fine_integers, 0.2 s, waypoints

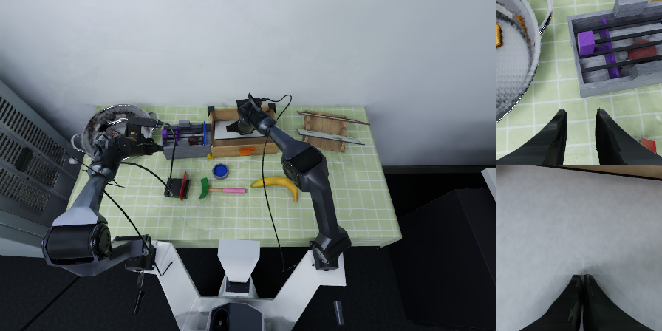R 451 -32 90, 31 7 -95, 22 -98 0, 0. L 327 288 183, 56 -7 -83, -12 -99 0, 20. Camera -142 -29 938, 46 -2 -89, 0 -100 2
45114,-3230,9027,-30428,-3305,-5015,0,32737,28794,18259,29643,-1806,9086,2008

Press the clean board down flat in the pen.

44554,-3048,8632,-30510,-3328,-4875,0,32734,28785,18252,29639,-1797,9074,2022
